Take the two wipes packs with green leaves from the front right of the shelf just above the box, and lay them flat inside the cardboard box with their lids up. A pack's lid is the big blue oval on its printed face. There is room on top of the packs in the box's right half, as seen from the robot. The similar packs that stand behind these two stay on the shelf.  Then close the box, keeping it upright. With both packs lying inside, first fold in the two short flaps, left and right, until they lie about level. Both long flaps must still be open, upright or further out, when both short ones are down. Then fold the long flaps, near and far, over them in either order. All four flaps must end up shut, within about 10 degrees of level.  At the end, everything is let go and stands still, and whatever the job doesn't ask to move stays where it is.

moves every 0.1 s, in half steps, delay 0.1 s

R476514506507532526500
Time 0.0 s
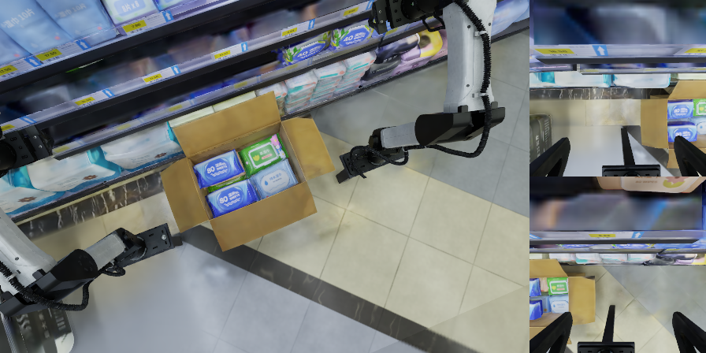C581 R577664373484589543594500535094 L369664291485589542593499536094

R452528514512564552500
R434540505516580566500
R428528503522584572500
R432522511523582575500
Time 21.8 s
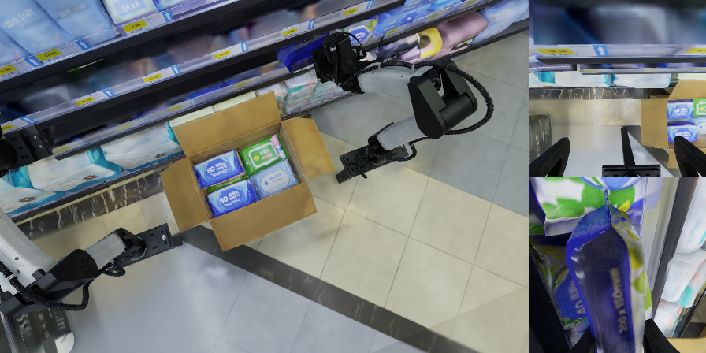C581 R543722382471568567528573438036 L369664291485589542593499536094

R533452423496504494490
R541444415498502493490
R547442415501504492490
R541452421509486476490
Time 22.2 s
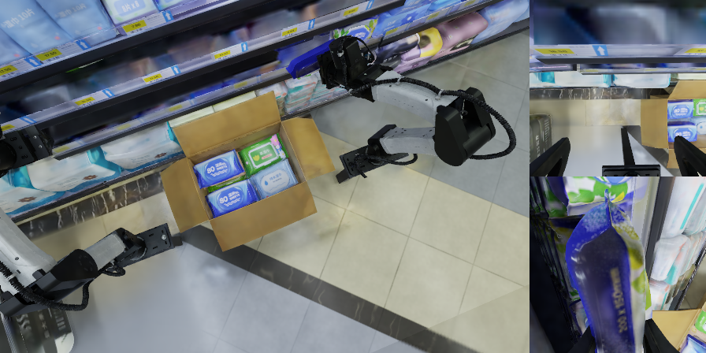C581 R545712370469569565529573438036 L369664291485589542593499536094

R531462424514470463490
R515478431525442441490
R503482435535422425490
R492484441541412419490
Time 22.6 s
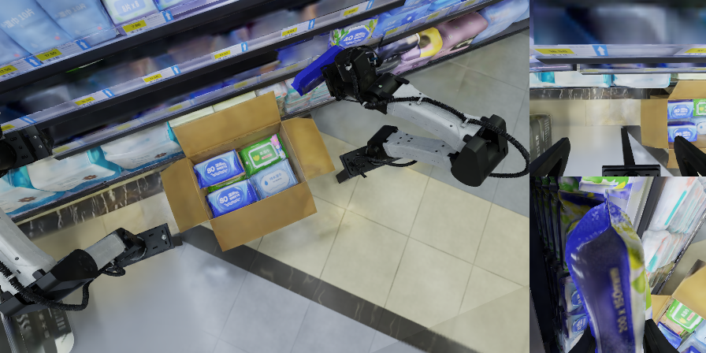C581 R545709356466572560564565458036 L369664291485589542593499536094

R486484446546408419490
R472488449550410418490
R458490452555410422490
R443500453557410423490
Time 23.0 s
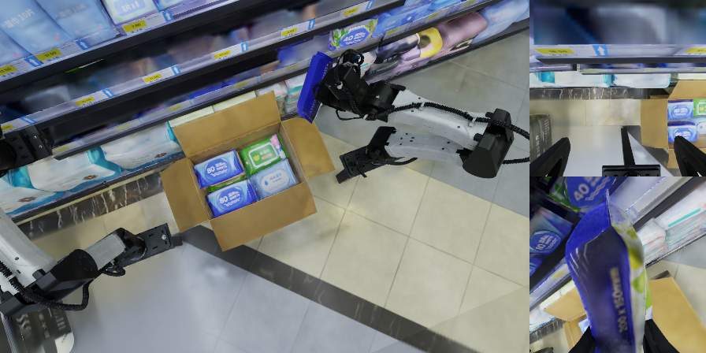C581 R540712345464576554591541503035 L369664291485589542593499536094

R436508454559412424490
R430512454558410426490
R423510456559408430490
R416506457559408435490
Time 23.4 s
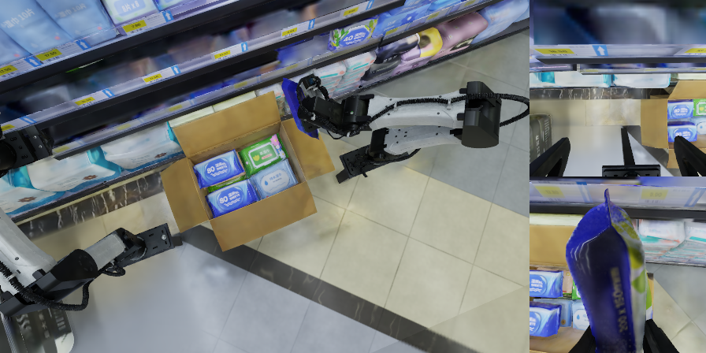C581 R531722332470582550582496556035 L369664291485589542593499536094

R410506455558408437490
R409510457557412440490
R412514460555418446490
R424526469551430455490
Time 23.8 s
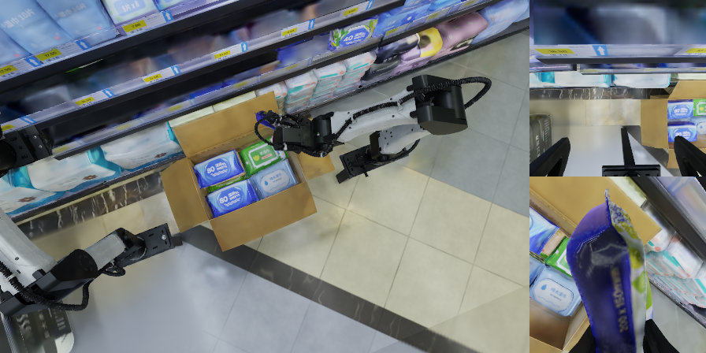C581 R518730321474582551538461584035 L369664291485589542593499536094

R433534474547442460490
R442546482544454469490
R449554489543464478490
R458562493539470483490
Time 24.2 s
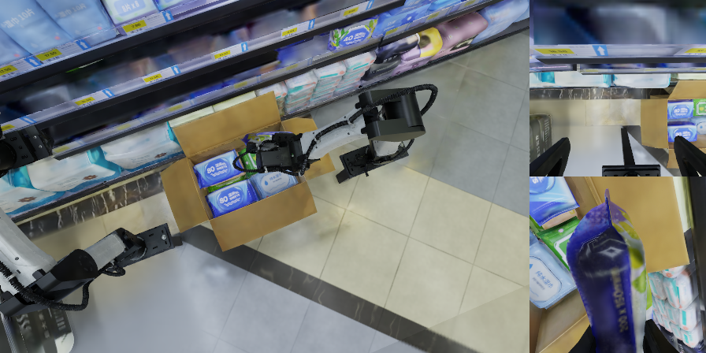C581 R509745315477580555501443582035 L369664291485589542593499536094

R466566494537476482490
R472532500531484491490
R478496507525490501490
R484470515521494506490
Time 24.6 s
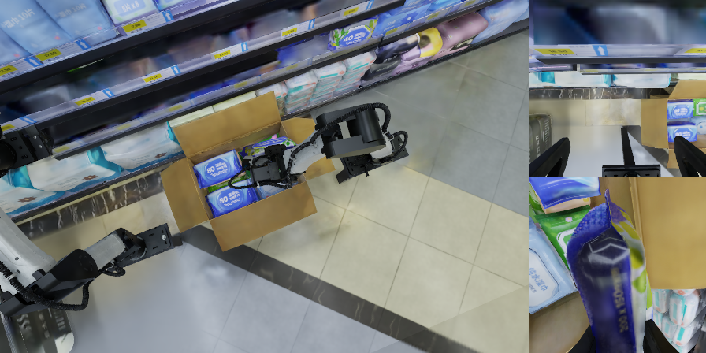C581 R507755313478579558489439579035 L369664291485589542593499536094

R487466517521498506490
R494468517520498503490
R494468517520498503490
R499472515516498502490
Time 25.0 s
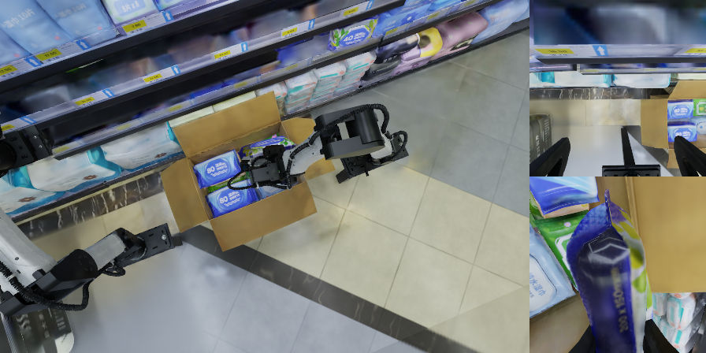C581 R506754313477577560489437577035 L369664291485589542593499536094

R499476513514500503490
R499480508510500502490
R498484506506500502490
R499488504
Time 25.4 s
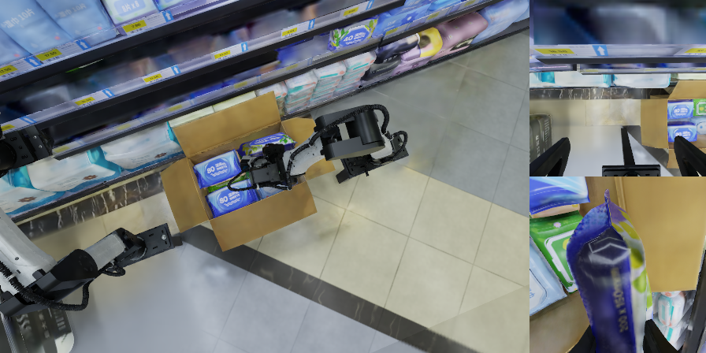C581 R505752315476573564490432573035 L369664291485589542593499536094

R499490502
R500494500
hold
R504502500
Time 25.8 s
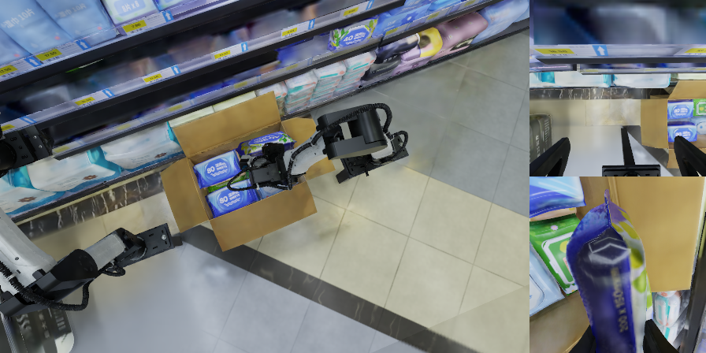C581 R505751315475572564490432573035 L369664291485589542593499536094

hold
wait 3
R492522503500500504490
R486542510501500509490
R487562517503500508490
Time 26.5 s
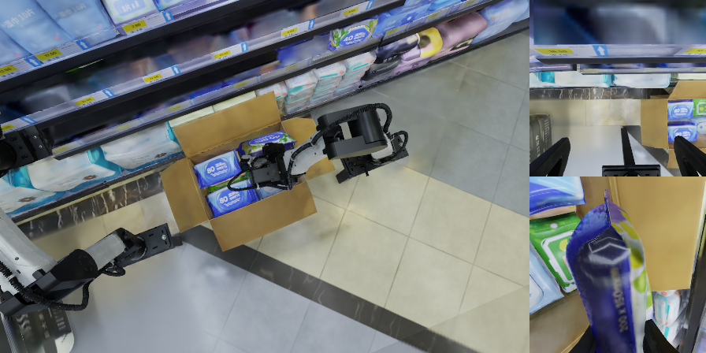C581 R503752314473572564491432573035 L369664291485589542593499536094

R495582519507500505490
R506592528509500499490
R509592531509500499490
R508586531509498499490
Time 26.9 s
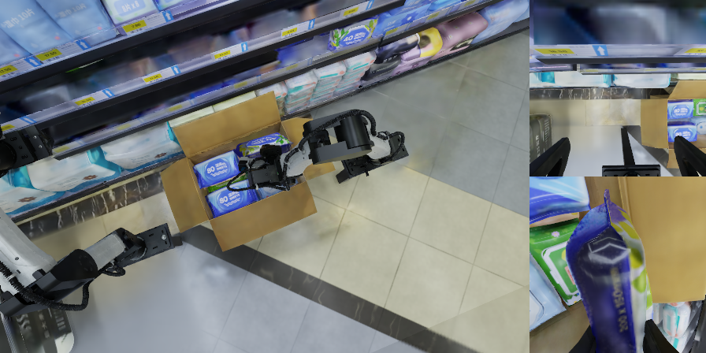C581 R503761316473571565491430571035 L369664291485589542593499536094

R506584528509496499490
R507562522507498498490
R505556521507498498490
R501552520505496498490
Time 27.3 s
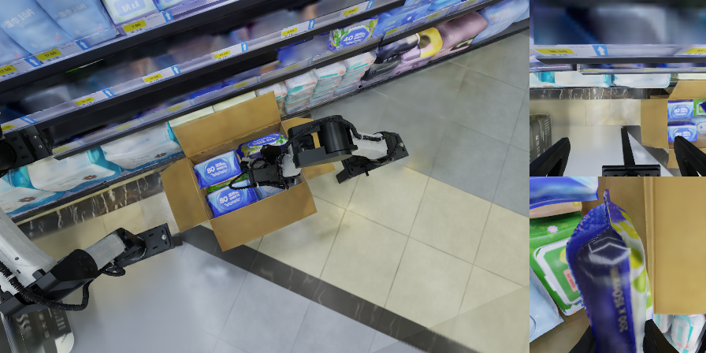C581 R503771319472569567487429569035 L369664291485589542593499536094

R501554520505496498490
R503552520505498498490
R503546520
R503542520504502500490
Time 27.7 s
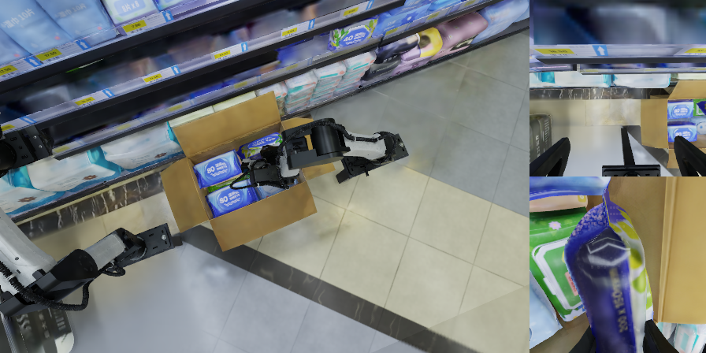C581 R503776320472569567483428568035 L369664291485589542593499536094

R505538521
R507538522
R509538523504504500490
R509536523504504500490
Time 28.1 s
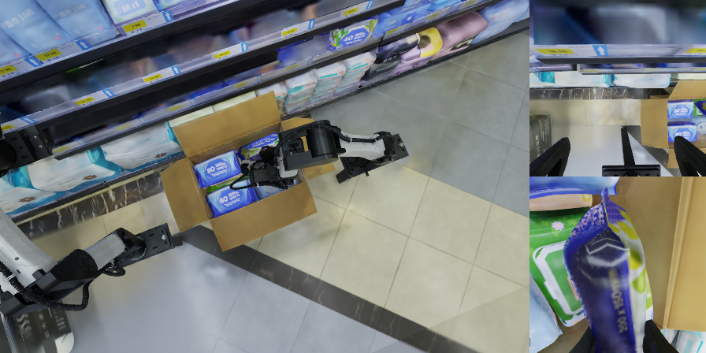C581 R502778320472569567482428567035 L369664291485589542593499536094

R511532521504504500490
R511526521504506501490
R511526521503506503490
R511526521503506503490
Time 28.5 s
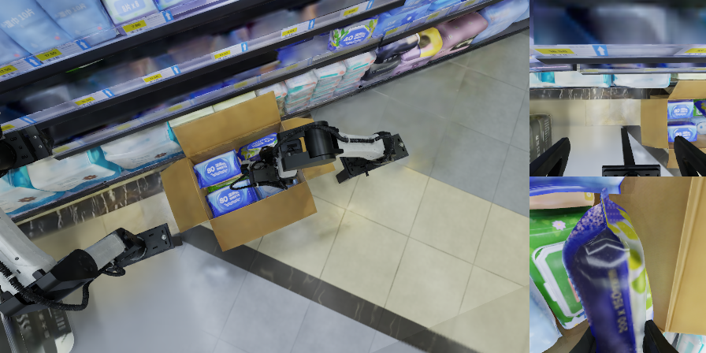C581 R502779320472569567480428566035 L369664291485589542593499536094

R512526519503506503490
R510524519501508503490
R511522517500508504490
R511520517499508504490
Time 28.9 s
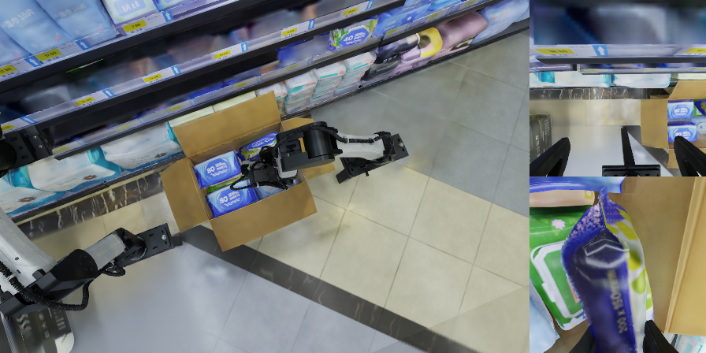C581 R502780320472568568480427565035 L369664291485589542593499536094

R511518517499508504490
R511518515499508504490
R511516515499508504490
R511514515499508504490
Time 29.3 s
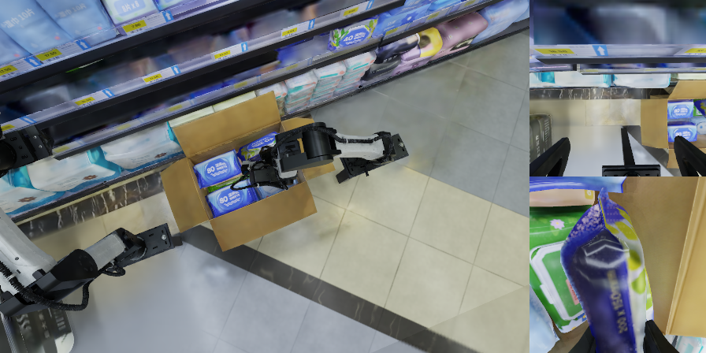C581 R502780321471568568480426565035 L369664291485589542593499536094

R510514514497508503490
R511514515497508503490
R510512514497508503490
R510512514497508503490
R510512512497508503490
R512512513497508503490
R510512514497508503490
R510512514497508503490
R510512512497508503490
R510512514497508503490
R520528499482506491540
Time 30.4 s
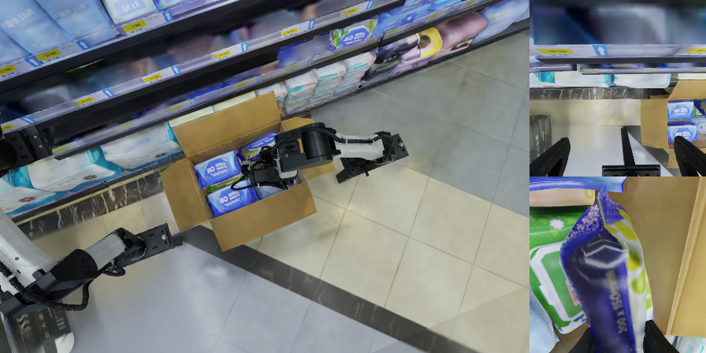C581 R502780321471567568480426564035 L369664291485589542593499536094

R529542485467504479540
R531550473457500471540
R534554451451492464521
R536542443454490463512
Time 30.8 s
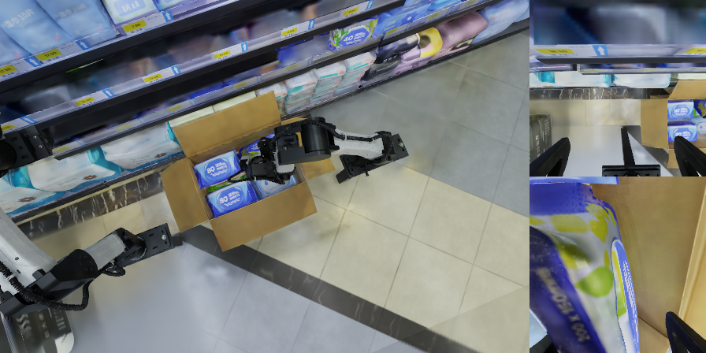C581 R502783323477575562481434573091 L369664291485589542593499536094

R538528444458490465500
R542482452472490472500
R540440455483490478500
R539400459490488486500
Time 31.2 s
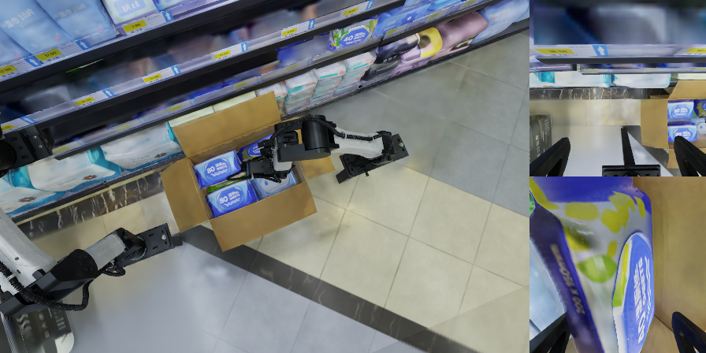C581 R506784320484583554475444579093 L369664291485589542593499536094

R537384465495488490500
R560378482500486489500
R587378503503486486500
R613378524507484481500
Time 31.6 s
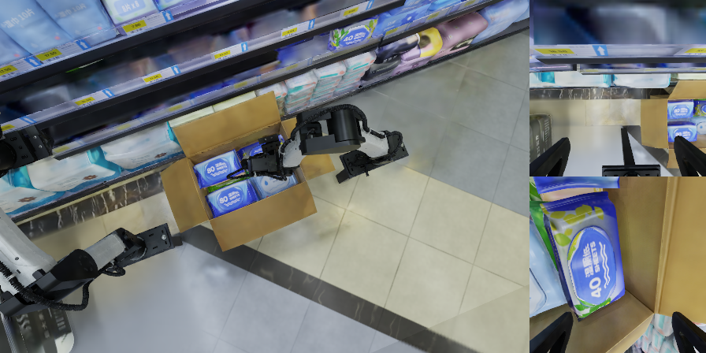C581 R510760320479581555475441577093 L369664291485589542593499536094

R616378533508482479500
R617386547509482482500
R619398552510480480500
R626420558510476478500
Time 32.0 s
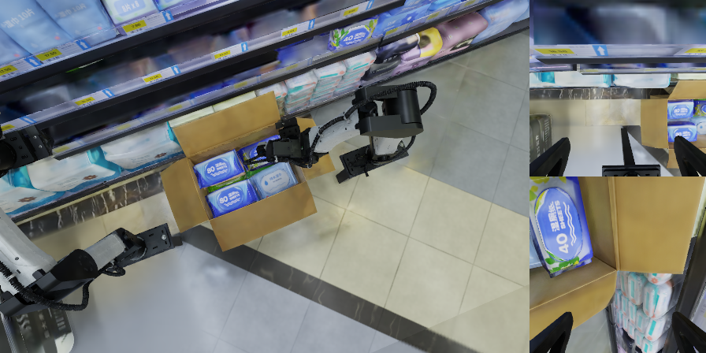C581 R524738330475576560476435572093 L369664291485589542593499536094

R628438563509474478500
R625450565506470479500
R618458562505466481500
R598462558505460487500
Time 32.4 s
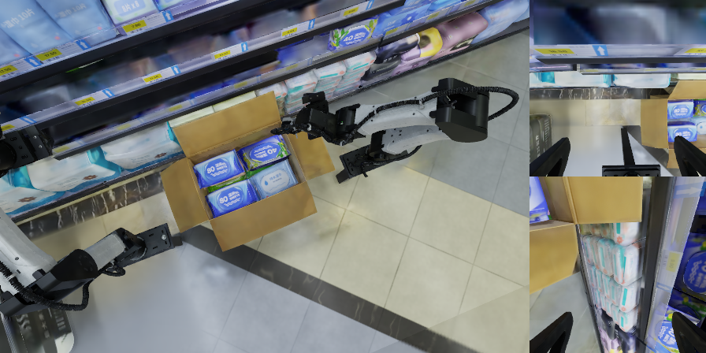C581 R545724348477569569479427565093 L369664291485589542593499536094

R580466554505456493500
R563468558510454497500
R544468564516452502500
R529472571525454507500
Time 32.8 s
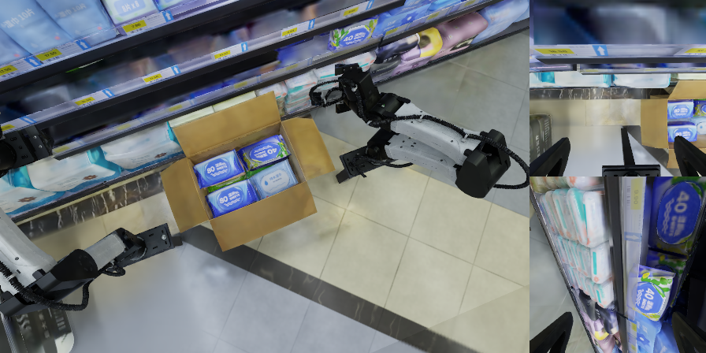C581 R565716364482563576482422560093 L369664291485589542593499536094

R514464580534454513500
R508464586538456512500
R508460593542458514500
R514480587536464513500
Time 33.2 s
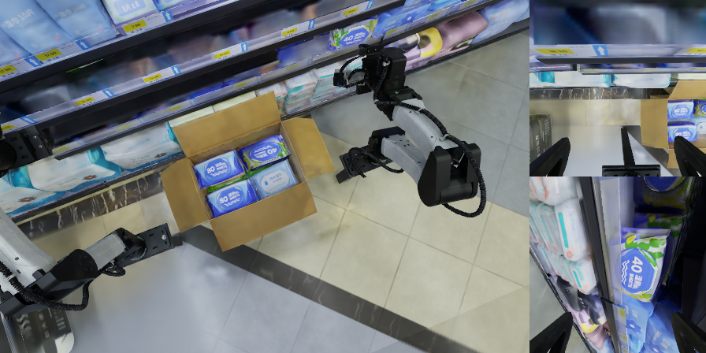C581 R580716379483556581485417554093 L369664291485589542593499536094

R525494582527472514500
R495480554525470512500
R464456533526468510500
R443440521529464507500
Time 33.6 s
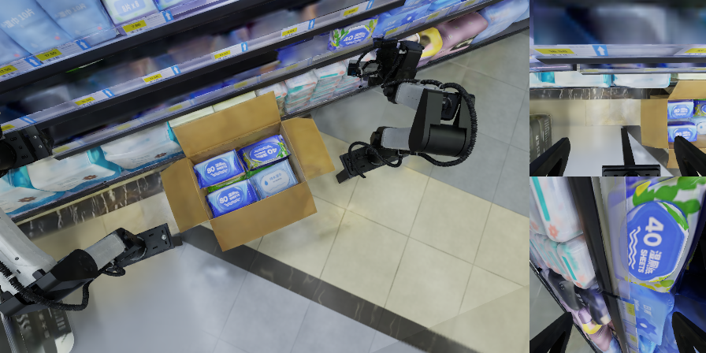C581 R590721388484553583489415552093 L369664291485589542593499536094

R444450511521466506500
R447462505517468506500
R447466504515470506500
R452472501512474507500
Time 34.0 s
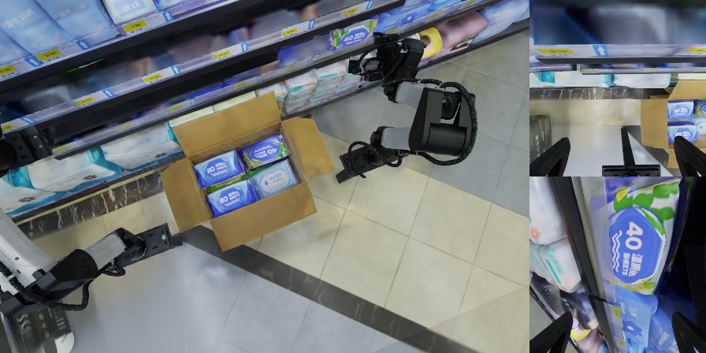C581 R588718389478549585486413547093 L369664291485589542593499536094

R462478498509478505500
R473484498506484507500
R482490497502490505500
R488496498500494504500
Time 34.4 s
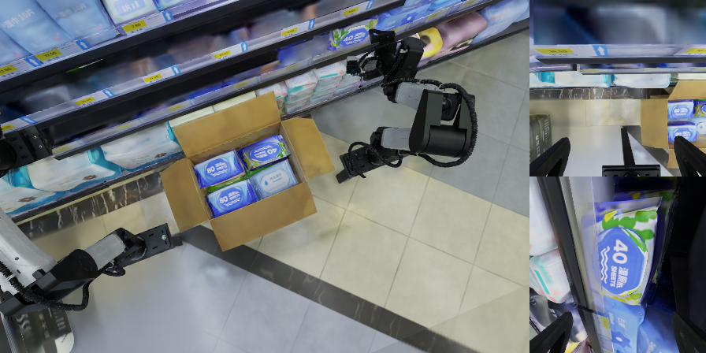C581 R584715390472545585485411543093 L369664291485589542593499536094

R494500498
hold
R501504498
R503504499
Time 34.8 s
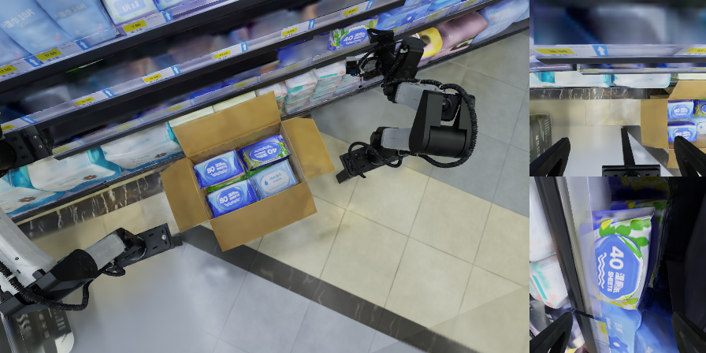C581 R583715390470544584485410542093 L369664291485589542593499536094

R503504499
R503504499
R503504499
R503504499
R503504499
R503504499
R498490529516504502460
R492476561535504505460
R486500570531504508476
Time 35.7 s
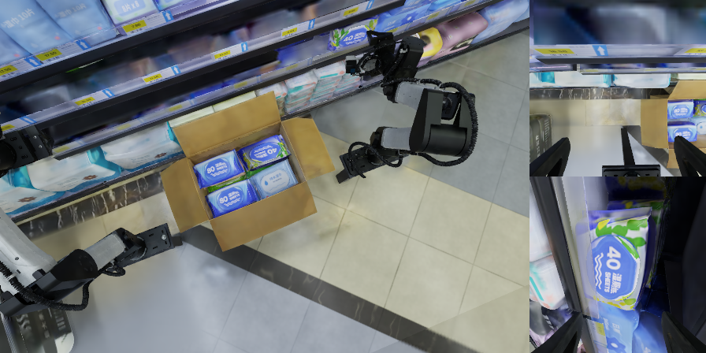C581 R581716394468540586486408537053 L369664291485589542593499536094

R488514566525506507500
R491508558518508505500
R494498555512508502500
R497492554508508501500
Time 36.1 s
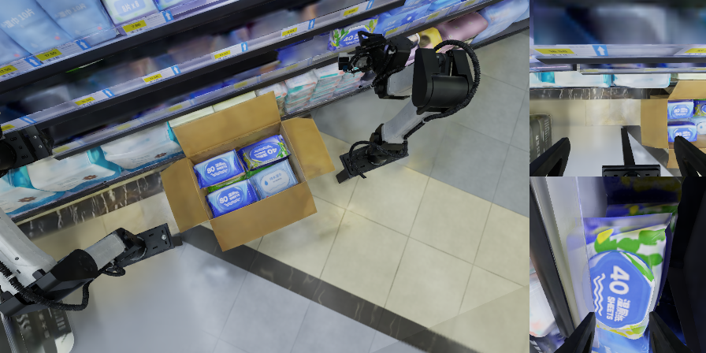C581 R578720401466536587488407534050 L369664291485589542593499536094

R499500549503508499500
R496508545500508500500
R495514541498506499500
R498516529498506499500
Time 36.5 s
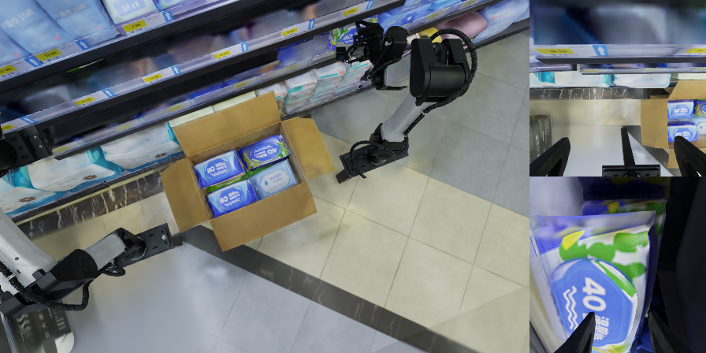C581 R575719409466533588488406531050 L369664291485589542593499536094

R503514516498506499500
R506512507498508499500
R507512505498506499500
R507512505498506499500
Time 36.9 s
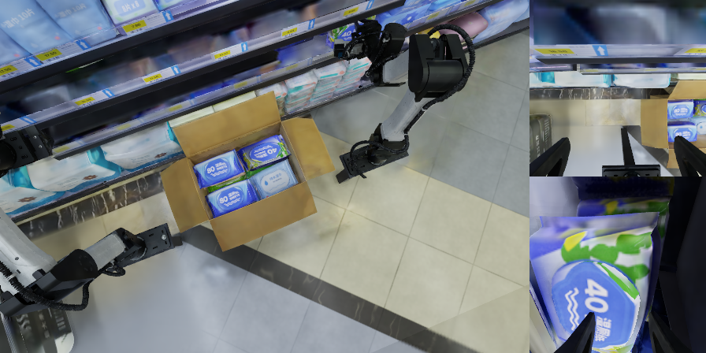C581 R575719409466533588488406531050 L369664291485589542593499536094

R507512505498506499500
R507510505498506499500
R505506504
R506502502
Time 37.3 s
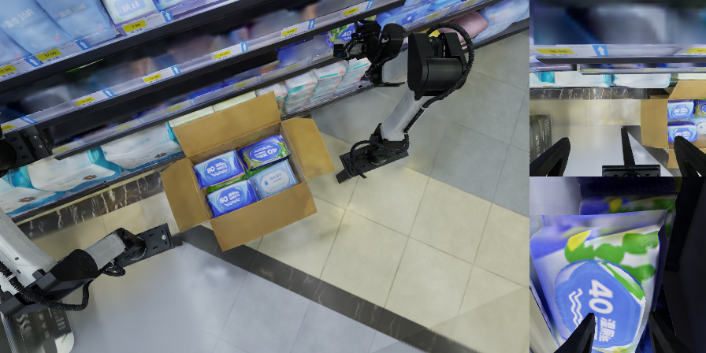C581 R575720410467534588488406531050 L369664291485589542593499536094

R504502501
R504502501
R504502501
R504502501
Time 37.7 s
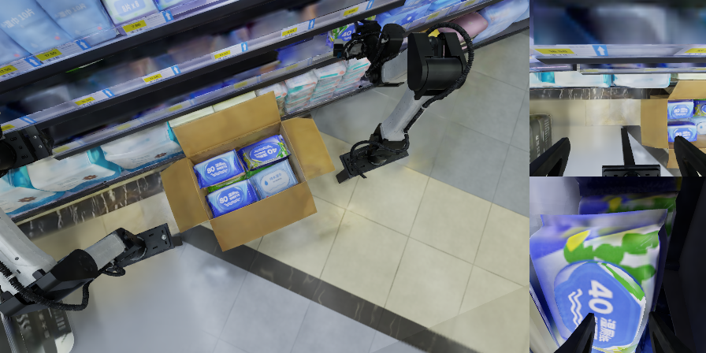C581 R576720410468534589488406531050 L369664291485589542593499536094

R502502501
R503502499
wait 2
R502514494490500498500
R502524490481500495500
R502524488481500495500
R501520485481500495500
R502516484481498493500
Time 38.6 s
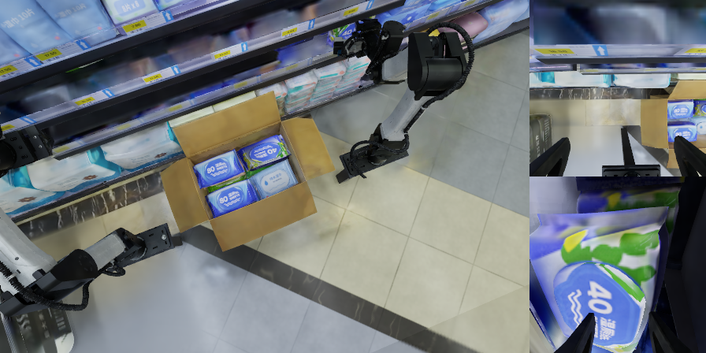C581 R576720411469536588488407534050 L369664291485589542593499536094

R502520484485498494500
R500524483489498494500
R501530479491498495500
R502534477489498496500
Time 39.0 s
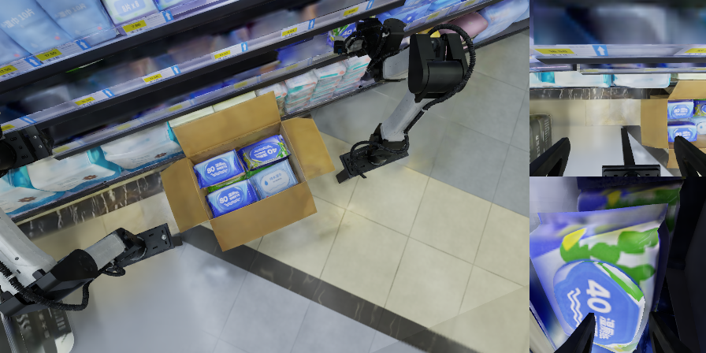C581 R576720411470538587488407536050 L369664291485589542593499536094

R500540477487498495500
R499546474487496495500
R499548474487496495500
R502546473487496495500
R498546471485496494500
R499546470485496494500
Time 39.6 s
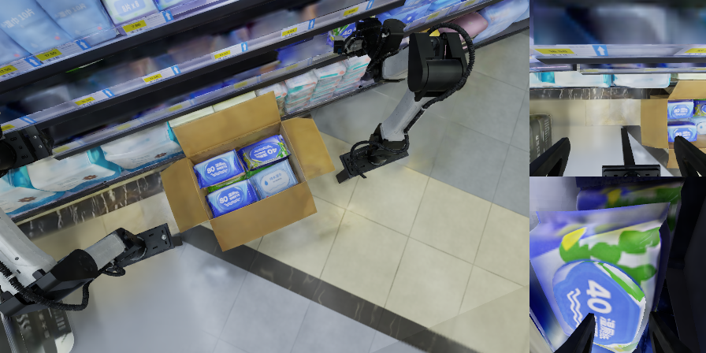C581 R576720412470537588488407535050 L369664291485589542593499536094

R499546470485496494500
R499546470485496494500
R498546471484496496500
R497544473482496497500
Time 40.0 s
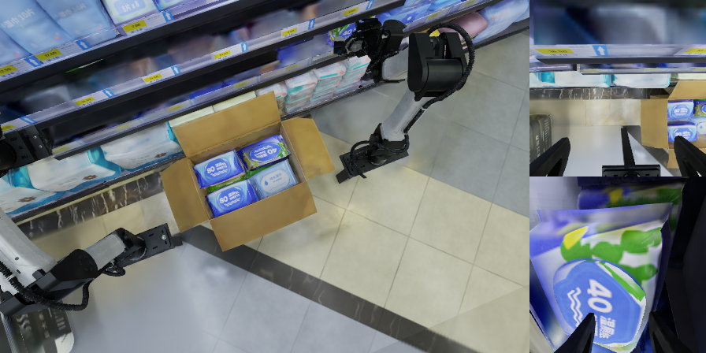C581 R577720411470536588486407533050 L369664291485589542593499536094

R496540477484496498500
R498540478483498500500
R498538478483498500500
R497538480483498500500
